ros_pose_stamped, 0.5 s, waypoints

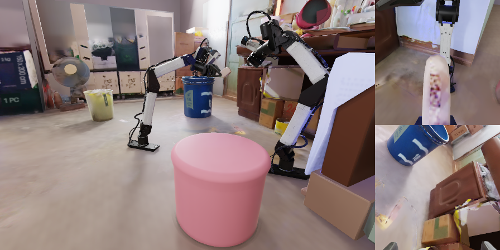R 206 -190 528, 84 46 -28, 49 -43 76, 71. L 170 -30 443, -33 -91 -27, -94 34 1, 18. Camera -900 -239 512, 88 34 -32, 36 -93 0
right_pose: {position: {x: 0.2057, y: -0.1903, z: 0.5280}, orientation: {x: 0.610, y: 0.517, z: 0.587, w: 0.124}}
right_gripper: {position: 0.0708}
left_pose: {position: {x: 0.1696, y: -0.0303, z: 0.4432}, orientation: {x: 0.461, y: -0.649, z: 0.346, w: 0.497}}
left_gripper: {position: 0.0182}

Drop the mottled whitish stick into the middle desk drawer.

right_pose: {position: {x: 0.1528, y: -0.1155, z: 0.5052}, orientation: {x: 0.670, y: 0.493, z: 0.500, w: -0.242}}
right_gripper: {position: 0.0705}
left_pose: {position: {x: 0.1696, y: -0.0303, z: 0.4434}, orientation: {x: 0.461, y: -0.649, z: 0.346, w: 0.497}}
left_gripper: {position: 0.0000}
